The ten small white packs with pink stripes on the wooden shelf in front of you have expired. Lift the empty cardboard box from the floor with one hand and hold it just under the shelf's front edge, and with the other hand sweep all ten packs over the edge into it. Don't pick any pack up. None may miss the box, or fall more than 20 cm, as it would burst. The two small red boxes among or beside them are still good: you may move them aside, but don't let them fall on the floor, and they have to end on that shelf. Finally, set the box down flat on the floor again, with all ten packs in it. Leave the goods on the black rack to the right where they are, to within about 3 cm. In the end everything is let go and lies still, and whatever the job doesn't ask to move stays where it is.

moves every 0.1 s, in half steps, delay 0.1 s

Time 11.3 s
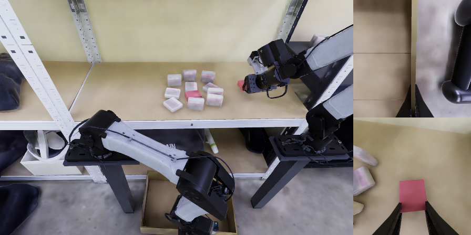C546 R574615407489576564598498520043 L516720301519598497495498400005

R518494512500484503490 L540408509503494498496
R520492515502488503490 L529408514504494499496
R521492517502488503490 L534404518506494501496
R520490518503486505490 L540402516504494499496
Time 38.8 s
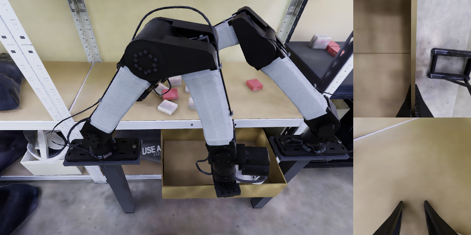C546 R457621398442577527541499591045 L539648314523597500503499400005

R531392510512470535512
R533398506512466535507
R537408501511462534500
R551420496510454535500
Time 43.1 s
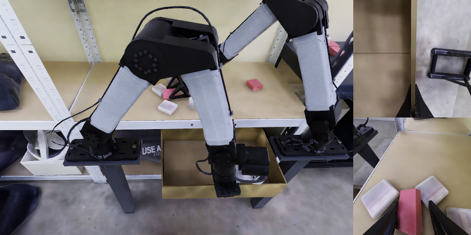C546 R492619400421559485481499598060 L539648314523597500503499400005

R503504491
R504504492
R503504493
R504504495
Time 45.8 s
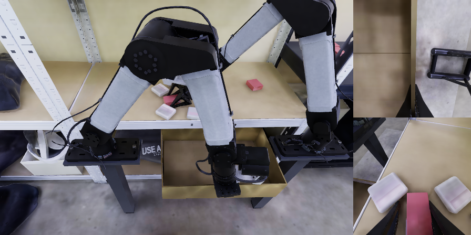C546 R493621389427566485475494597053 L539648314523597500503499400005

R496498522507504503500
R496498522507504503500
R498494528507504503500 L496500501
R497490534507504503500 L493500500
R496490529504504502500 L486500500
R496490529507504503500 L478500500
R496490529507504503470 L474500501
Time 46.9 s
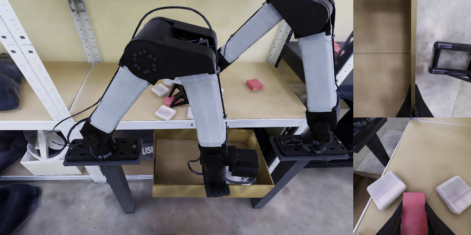C546 R493621389427566483475497597037 L531651316517599501503500400005

R494490526509504503486 L500474490498498487496
R494488516509502503490 L501476492498498487496
R492488510507502503490 L501478492498498487496
R494472509505500507490 L508480494498498487496
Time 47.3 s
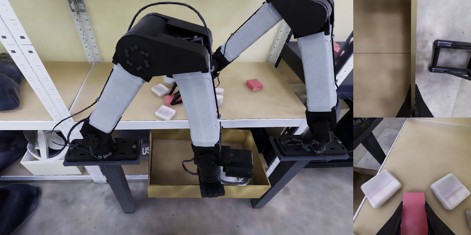C546 R493621392427567485476496597037 L528651315518598500503500400005

R493456507504500512490 L511480495499498488496
R493436507501500519490 L515480494499498488496
R492416506498500526490 L517480493499498488496
R485404503496500529490 L515480494499498488496
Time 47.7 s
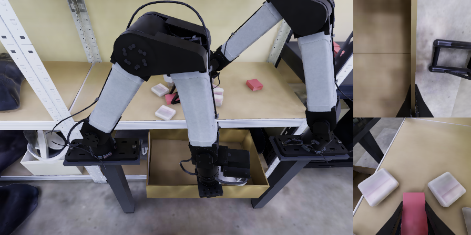C546 R494621393427567487478495597037 L527651315518598500503500400005

R478394496496498532490 L515480494499498488496
R466398490495502531490 L515482497499498491496
R459406490496504529490 L512488499500498493496
R445416492497510524490 L506496501
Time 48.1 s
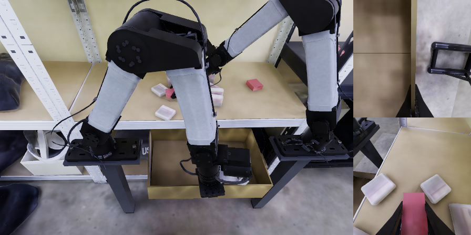C546 R494616396424564489482495598037 L529648314522598499503498400005

R434422497499516523490
R422424501503520518490
R414426509504524517490
R412432517504528512490
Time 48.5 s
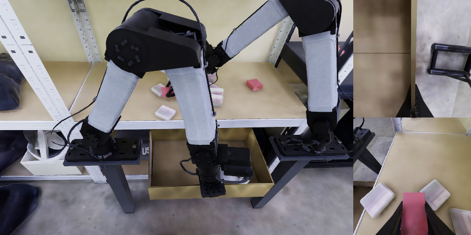C546 R488613396423563494490497599037 L529648314523597500504499400005

R418448518501532509490
R423466515499532506490
R428478509495532503490
R426480510495534503490
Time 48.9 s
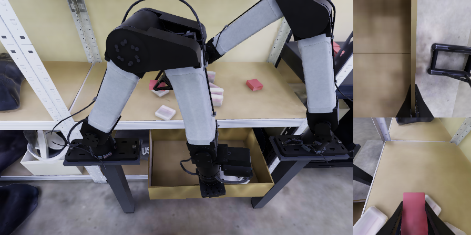C546 R477609399423563507503493600037 L529648314523597500504499400005

R425478508493536505490
R426476510495536506490
R430476508493534507490
R434480507493534507490
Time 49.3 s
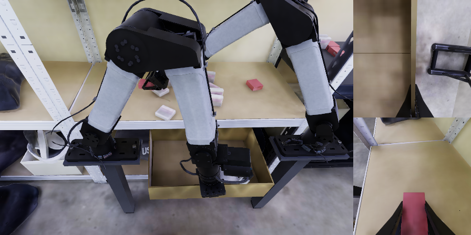C546 R467610401426565518518493598037 L529648314523597500504499400005

R436486506492532506490
R438492502493530505490
R440498498493526505490
R455494495493520505490
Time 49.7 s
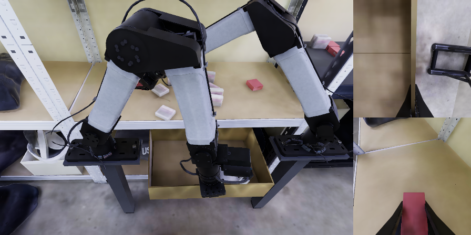C546 R459611403430566527531494595037 L529648314523597500504499400005

R461494493495518506490
R464492494496516505490
R461488493497514507490
R460488489496512508490
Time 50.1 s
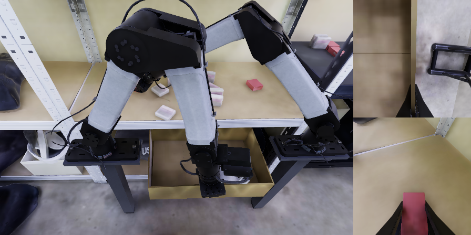C546 R455614405434568532539494592037 L529648314523597500504499400005

R466486487496510508490
R466486487497508509490
R468486488497508509490
R465486488497508509490
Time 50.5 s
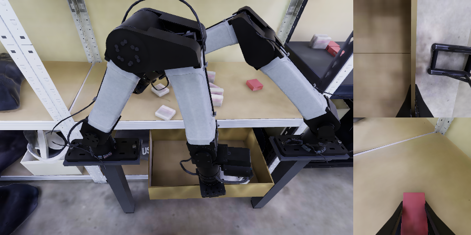C546 R452616405436569534542494590037 L529648314523597500504499400005

R465484485497508509490
R470480485497506509490
R476476483498504511490
R479474483498502511490
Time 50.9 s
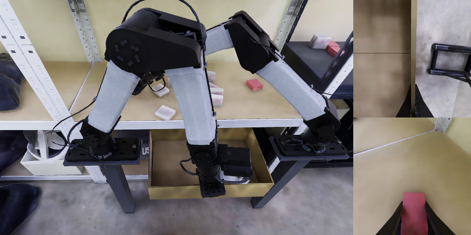C546 R450618405438570536545493589037 L529648314523597500504499400005

R478474486498502511490
R478474486498502511490
R479474488500500510490
R484478491500500510490
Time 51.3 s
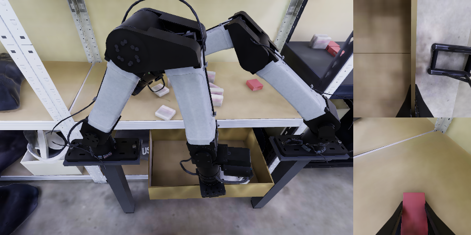C546 R449617404438569536546495589037 L529648314523597500504499400005

R489482498500500507490
R492484503502500506490
R493484505502500506490
R493484505502500506490
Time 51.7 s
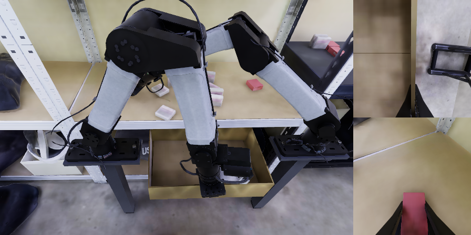C546 R449617403437569536546496589037 L529648314523597500504499400005

R493486505
R495488503
R497490502
R498492501
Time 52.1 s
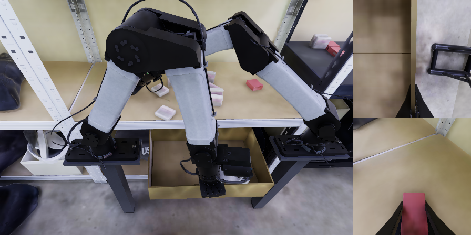C546 R448616403436568536546496589037 L529648314523597500504499400005

R498494501
R500494500
R500496500
R500494500
R500496500
R499496498
R499496498
R499496498
R500496500
R500496500
R500496500
R500514500
R500534500
R500536500500500500521
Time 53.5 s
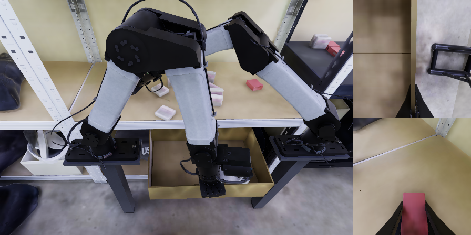C546 R447615403435567536546496589037 L529648314523597500504499400005

R503542498500500497521
R511546495498500494517
R517550493497500492500
R543538482500500497500
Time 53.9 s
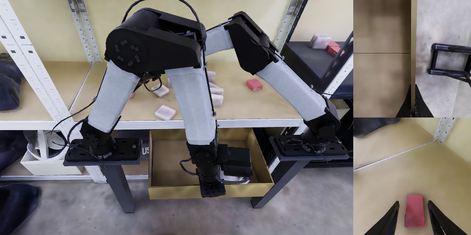C546 R446613404433564537546497589058 L529648314523597500504499400005

R568524468504500502500
R577498463505500507500
R542426480513498525495
R513384494520498535495
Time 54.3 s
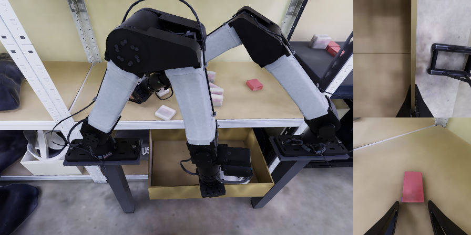C546 R456621400435567536546497589058 L529648314523597500504499400005

R511396509517496532500
R523424518514494524500
R547468536509490513500
R566498549506486505500
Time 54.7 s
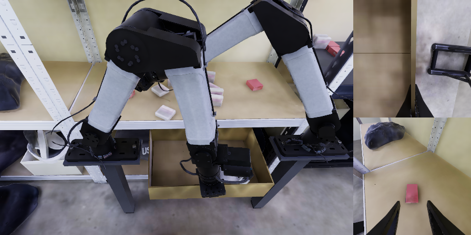C546 R458603400424551540546498589054 L529648314523597500504499400005

R577510561504484502500
R557506540504484502500
R552498529505480504500
R552494525505476504500
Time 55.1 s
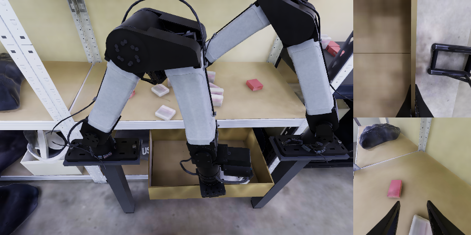C546 R469604411423550540545499589054 L529648314523597500504499400005

R562498530503474505500
R554500528504478502500
R558502530504480502500
R558504523504476502500
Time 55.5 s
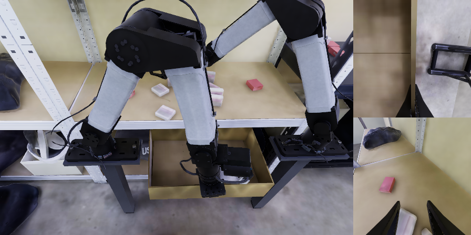C546 R477603419419547535540499592054 L529648314523597500504499400005

R566506525502474503500
R554506518501478502500
R558506523501478502500
R557506519501476502500
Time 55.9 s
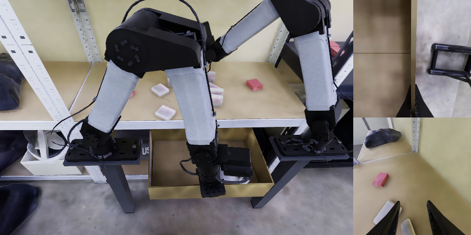C546 R485602426417546531535500594054 L529648314523597500504499400005

R565508523501472502500
R557510516500478500500
R559514518497478500500
R557518516496474498500
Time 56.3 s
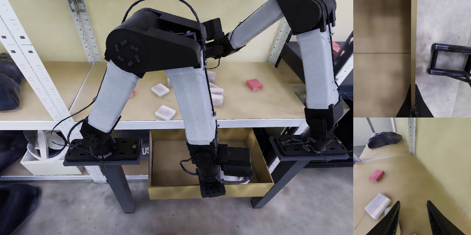C546 R495601435413542527529498596054 L529648314523597500504499400005

R562518523494472499500
R551522518493476497500
R556538517491478497500
R556556510487474495500
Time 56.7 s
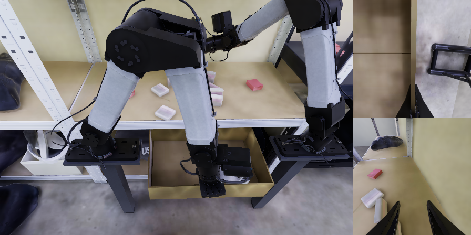C546 R504595443410537524523495597054 L529648314523597500504499400005

R565564516484472494500
R556564510483478493500
R554576504482478495500
R547588494481474501500
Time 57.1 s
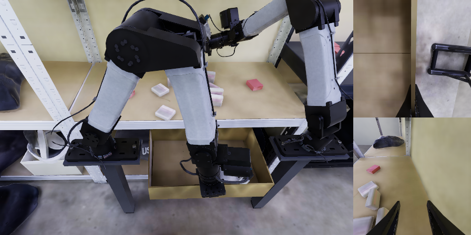C546 R513595451409537519518493598054 L529648314523597500504499400005

R531614478481472504500
R521634461480472507500
R512640448482474510500
R505610448485478510500
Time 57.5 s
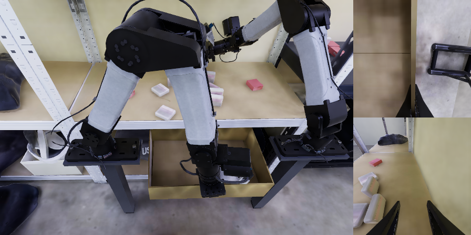C546 R517606453407535510509496599054 L529648314523597500504499400005

R506582425489482508500
R509558404490486507500
R509546384491488504500
R507520405493490505500
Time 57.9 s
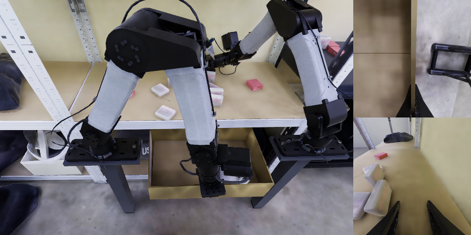C546 R519618444406533505505500600054 L529648314523597500504499400005

R496490410500490507500
R497490405497492507500
R500500388495492503500
R500504410491494501500
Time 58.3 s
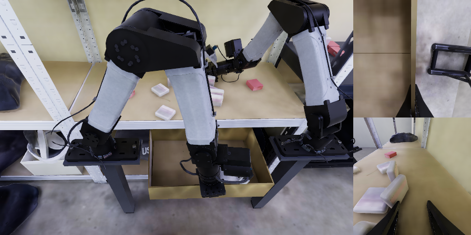C546 R519618432405531503503498600053 L529648314523597500504499400005

R500506412493494500500
R505508409493496500500
R508512392492496499500
R505512409492496499500
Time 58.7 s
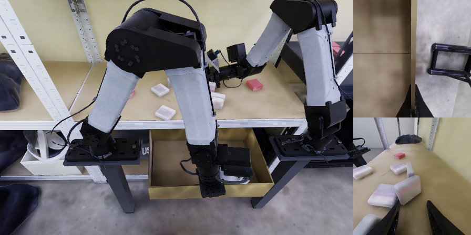C546 R519617422405530502501497600053 L529648314523597500504499400005

R503510413492496499500
R506510411492498499500
R510512395491498497500
R507512412491496497500
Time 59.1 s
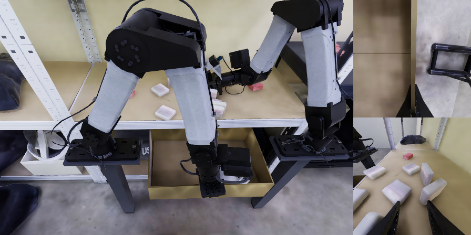C546 R519617408404530500499497600053 L529648314523597500504499400005

R508512414493496497500
R510512413493498497500
R513514396493498497500
R509512415493496497500
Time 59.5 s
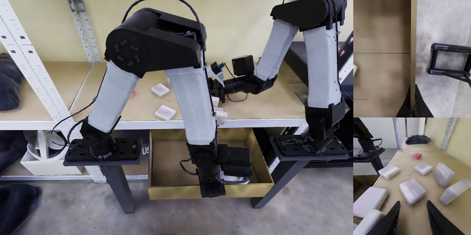C546 R519617395405530498497498600053 L529648314523597500504499400005

R510508420493498497500
R510506420
R513508400495498496500
R512508419495498496500
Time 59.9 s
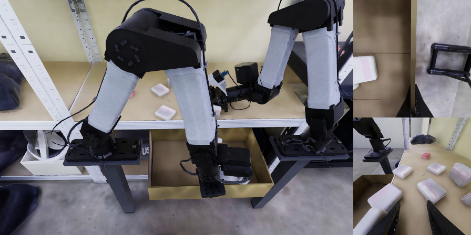C546 R519618383405530495495499600053 L529648314523597499504498400005

R513498445 L502500503
R513488462498504497500 L501500504
R517462483498506490500 L502500503
R517438500496506483500 L501500504
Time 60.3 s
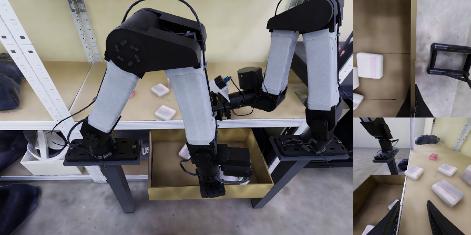C546 R519615375405530494493498600053 L529648314523597499504498400005

R519438545492512464500 L501500504
R524470576486514444500 L501500504
R529526565477514438500 L501500504
R539566531470510440500 L501500504
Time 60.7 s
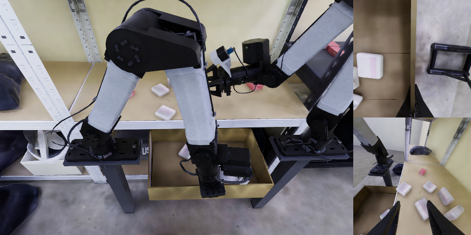C546 R516594383404526501497487599053 L529648314523597499504498400005

R543580499470504450500 L501500504
R539574483475502461500
R530556484482500474500
R521538488487500482500
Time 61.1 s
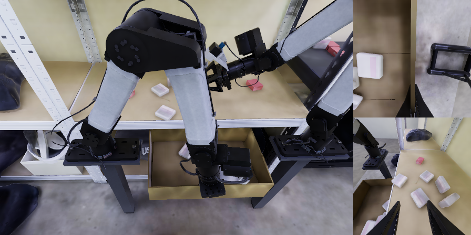C546 R519598389411546502500496600053 L529648314523597500504499400005

R518530490491500487500
R516526491492500489500
R516524491493500490500
R516524491493500490500
